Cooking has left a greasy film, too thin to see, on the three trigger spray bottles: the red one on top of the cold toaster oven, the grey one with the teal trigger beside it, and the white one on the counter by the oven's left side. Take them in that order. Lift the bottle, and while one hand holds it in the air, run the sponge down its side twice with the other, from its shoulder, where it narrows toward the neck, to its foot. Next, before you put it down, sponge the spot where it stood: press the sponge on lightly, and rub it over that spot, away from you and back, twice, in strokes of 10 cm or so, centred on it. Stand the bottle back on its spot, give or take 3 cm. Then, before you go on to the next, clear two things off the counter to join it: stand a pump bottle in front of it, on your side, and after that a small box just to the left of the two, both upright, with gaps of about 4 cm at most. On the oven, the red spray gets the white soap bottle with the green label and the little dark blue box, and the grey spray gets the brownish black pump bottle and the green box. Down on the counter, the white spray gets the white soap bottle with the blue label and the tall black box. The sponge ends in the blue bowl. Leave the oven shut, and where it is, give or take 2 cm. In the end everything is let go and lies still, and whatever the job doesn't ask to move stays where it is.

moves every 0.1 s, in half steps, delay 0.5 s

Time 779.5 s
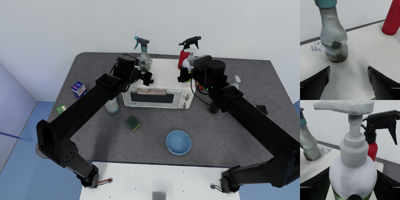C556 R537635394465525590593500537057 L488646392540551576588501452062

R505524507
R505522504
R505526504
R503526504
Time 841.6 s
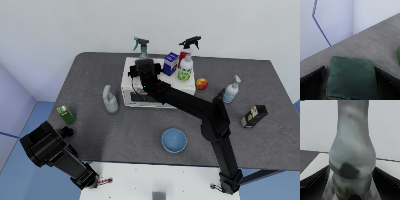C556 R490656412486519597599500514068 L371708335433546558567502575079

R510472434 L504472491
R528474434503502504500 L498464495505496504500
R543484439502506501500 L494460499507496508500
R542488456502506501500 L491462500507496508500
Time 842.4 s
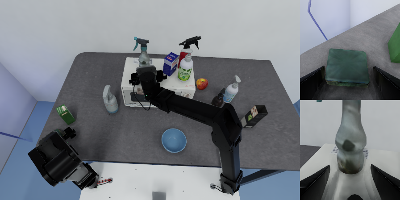C556 R495655397486521597599499514068 L376707333438552559569501572079

R545492477503506504506 L488460507509496509500
R559498471502506501506 L492452512509496509500
R571496468502508501500 L494450513509496509500
R546492478504506502500 L489460508509496509500
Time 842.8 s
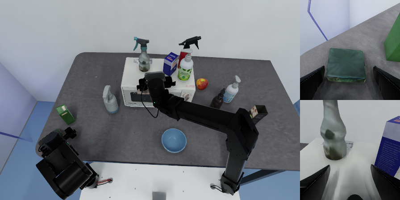C556 R507656389491522597600499510068 L378705332439553559570501571079

R545494477503506504505 L496456518509496509500
R559498471 L507444530509498509500
R571496468502506501500 L510438534510498507500
R545494480 L500452522510496507500
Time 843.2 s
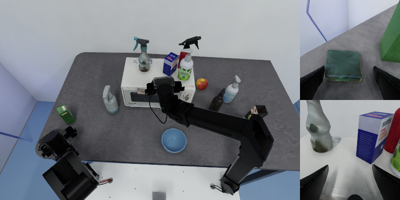C556 R516656384494522597600499507073 L380702333440553560571501571079

R544500479502502501500 L506448525510496507500
R557506474500502500500 L514434536510498507500
R570502472502504501500 L517424542511498505500
R543500481 L506442528511496505500
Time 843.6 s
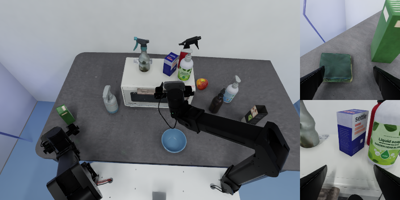C556 R528657378498521598600499502077 L384698337442554561573502568079

R542506483500498500507 L504448524511496505500
R554512480500498500507 L508442529511496505500
R570512476 L513432537513498506500
R541506484 L503446526513494504500
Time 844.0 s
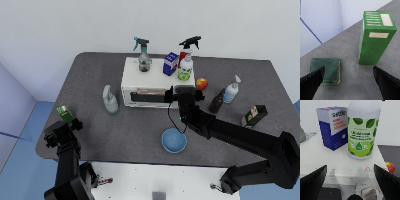C556 R538658374500521598600500500077 L389692342444554563576503565079

R540510486 L497456521513494504500
R552520485500498500500 L497456521513494504500
R564524482 L498450526515494505500
R537512487 L494454522515494505500
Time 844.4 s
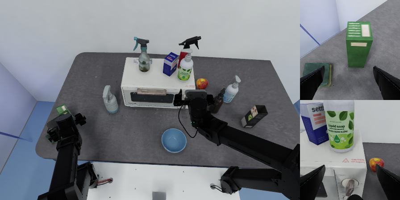C556 R549661371502522597600500498084 L394687346446555563578504563079

R534516490501496498506 L488462514513494504500
R546526489500496500506 L488466512513492504500
R558536486 L488466512515492505500
R533520492 L488464512515494505500
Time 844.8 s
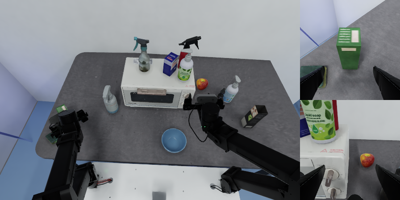C556 R561666368503523597600500497084 L396684348447556564578504562079

R528522494503496499500 L485464513515494505500
R537532492 L488470510513496504500
R547540490501500498500 L493482505508496502500
R527520495 L496492503
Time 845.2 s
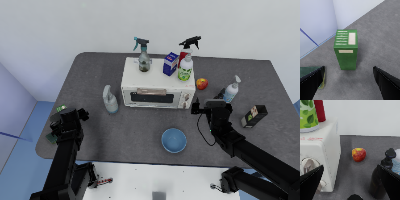C556 R570672366504525597600499496089 L397684348447556563578504563079

R521514497 L499496502
R521516497
R521518497503498499500
R514512498
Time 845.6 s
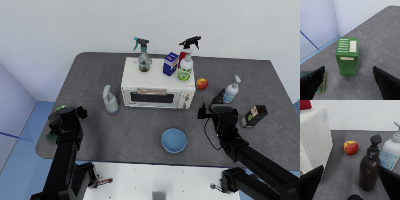C556 R578680364505527596600499495089 L395680349444551565576501565079

R512506497
R505500498
R503498499
R505500498
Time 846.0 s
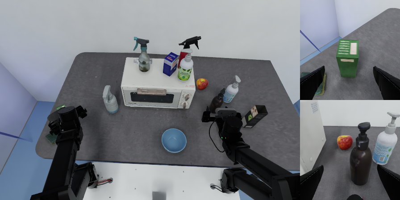C556 R584686363505528596600499495089 L395680350444551565576501565079

R508502497
R506502496
R505502498503498499500
R503500499
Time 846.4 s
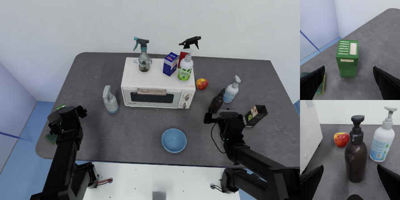C556 R585687363505527596600500495089 L395680350444551565576501565079

hold
R498494499
R498494499
R496494498
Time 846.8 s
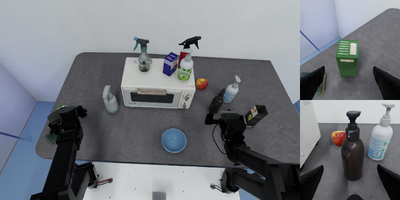C556 R588690363505528596600500495089 L395680350444551565576501565079

R496494498
R496494498
R496494498
R498496499
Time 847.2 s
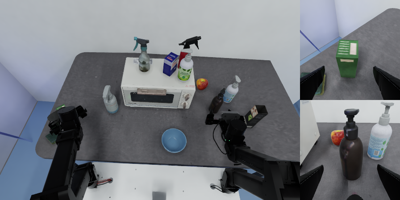C556 R588690363505528596600500495089 L395680350444551565576501565079

hold
hold
hold
R501506516
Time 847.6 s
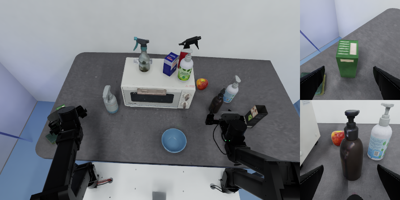C556 R588689363505526596600499495089 L395680350444551565576501565079

R501512534
R503508553
R505504563507502499500
R507506563507502499500
R507506563
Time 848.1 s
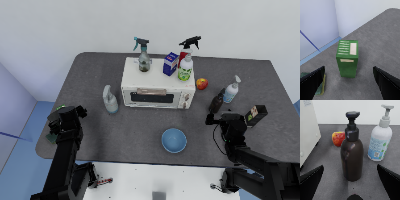C556 R588691364504528596600499496089 L395680350444551565576501565079

R504502551
R504504538
R504502520500502500460
R503498508500500500460
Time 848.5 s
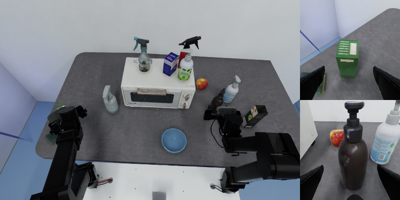C556 R588694374504528596600499496089 L395680350444551565576501565079

R504500502500500500460
R499500502500500500460
R501500503500500500460
R502500501500500500460
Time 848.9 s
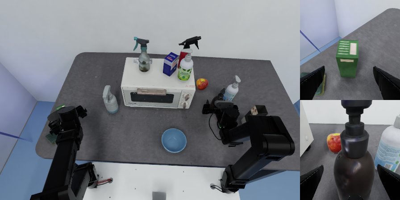C556 R588695382504526596600499496075 L395680350444551565576501565079

R500500500500500500460
R500486500
R502470501
R495444497
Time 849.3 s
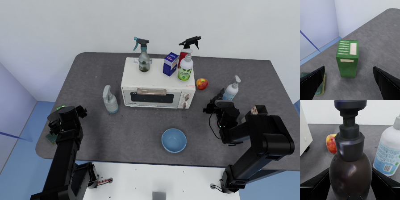C556 R589695382505526596600499495055 L395680350444551565576501565079

R488420497506498501490
R469398485509492500490
R454392471506488501490
R440392464506486501490
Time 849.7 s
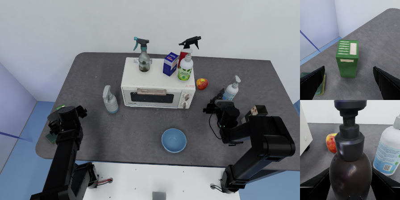C556 R589694381505530595600499496055 L395680350444551565576501565079

R434396461504484500490
R433404463504486502490
R436406467505488503490
R448422475505492503490
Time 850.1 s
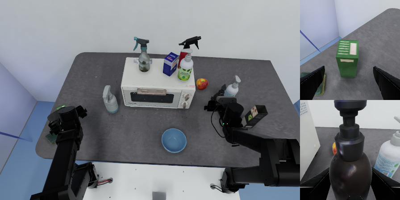C556 R583680377499529596600499501055 L395680350444551565576501565079

R460432482505494503490
R483452494507500504490
R497466501509502504490
R505470504510504503490
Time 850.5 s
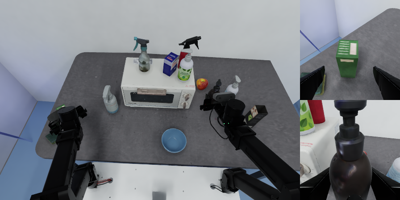C556 R569664369487529595599499514055 L395680350444551565576501565079

R504470506510504503490
R504468506510504503490
R504468506512502503490
R502472505509502504490
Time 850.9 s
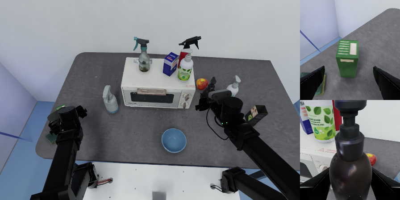C556 R563659367484531594598499518055 L395680350444551565576501565079

R498482504507500504490
R499490502
R500496500
hold
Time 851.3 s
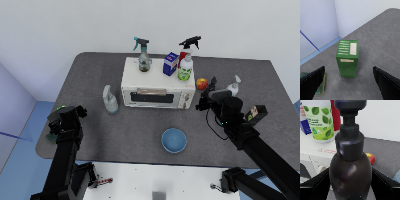C556 R564657367485529594599498517055 L395680350444551565576501565079

hold
hold
hold
R487490496498498499490
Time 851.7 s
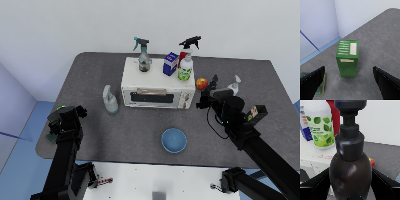C556 R563655368484526595599499516055 L395680350444551565576501565079

R475478492498496499490
R450458489500490500490
R434448490500488500490
R428456498498488499490
R435468506498492499490
R437476509496494498490
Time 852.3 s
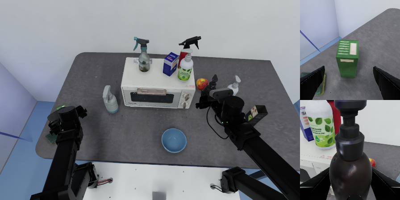C556 R559652367482526595598499519055 L395680350444551565576501565079

R461482507
R460484514498496499490
R451486523499494497490
R434484526498490499490
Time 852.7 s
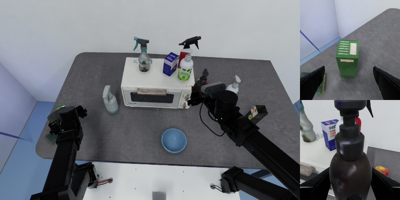C556 R546644367473525593596500527055 L395680350444551565576501565079

R455486516500494500490
R455486520502494501490
R446488529500492500490
R434488535500490500490
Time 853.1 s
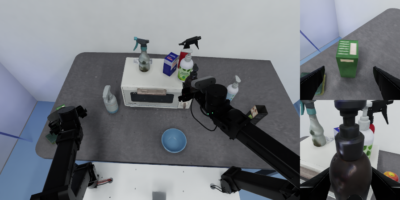C556 R536641370470526592595500531055 L395680350444551565576501565079

R454492522501492498490
R452494521503492499490
R442494527503492499490
R431494533503488499490
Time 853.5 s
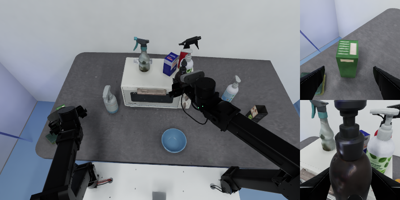C556 R524639375464527589593500537055 L395680350444551565576501565079

R452496521501492498490
R454492522501492498490
R443488530501490498490
R431494533501488498490
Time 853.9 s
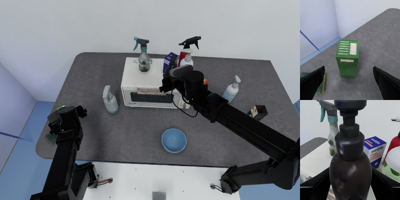C556 R516638380460526588591500541055 L395680350444551565576501565079

R451502518499490497490
R453504519497490496490
R447500527499492497490
R445502526499490497490
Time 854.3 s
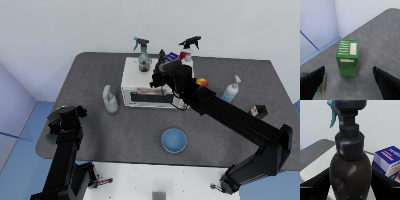C556 R503636386455525586588500547055 L395680350444551565576501565079

R465510512498492495490
R479520507500494496490
R482526509
R480528508
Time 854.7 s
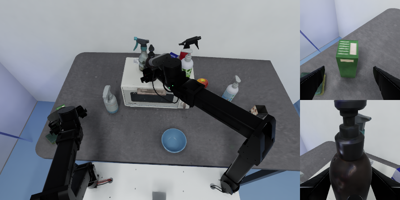C556 R495635391451525583586501551055 L395680350444551565576501565079

R481528506
R488524503
R495522502
R497520501
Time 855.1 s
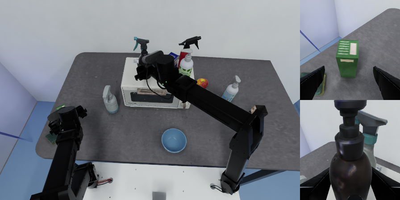C556 R489637393448526582584500554055 L395680350444551565576501565079

R497520501
R497520501
R497518501
R497512501
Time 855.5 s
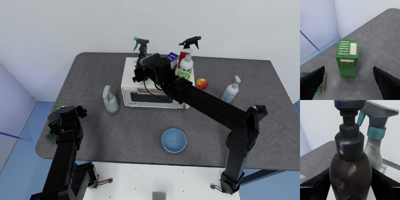C556 R487642394447526581584500554055 L395680350444551565576501565079

R497508501
R497508501
R499508502
R499508502
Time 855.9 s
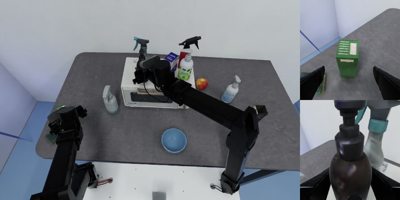C556 R487644394447526581584500554055 L395680350444551565576501565079

R497508501
R497506501
R499504502
hold
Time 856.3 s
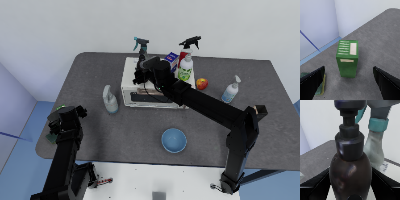C556 R487644394447525581584500554055 L395680350444551565576501565079

hold
R500502500498498499516 L488510510499502502500
R500502500498498499516 L479520521499506502500
R498504499498498499513 L473526529502510501500
R502518496495500496500 L471528532502512501500
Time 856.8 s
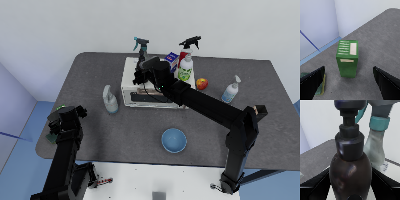C556 R487645394447526581584499555055 L395680350444551565576501565079

R504518497495500496500 L473526538502508501500
R503516499495500496500 L474524540504506502500
R509506487 L480516532
R517498475 L485508526
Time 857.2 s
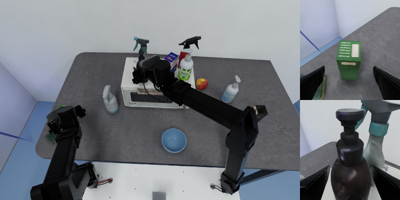C556 R487643394447523581584500555070 L390684353445552566577501563079

R524488465 L492500516504502502460
R525482459 L496498507502502501460
R520490450502504501500 L499498502500502500460
R515498443500508500500 L500500500499502502460
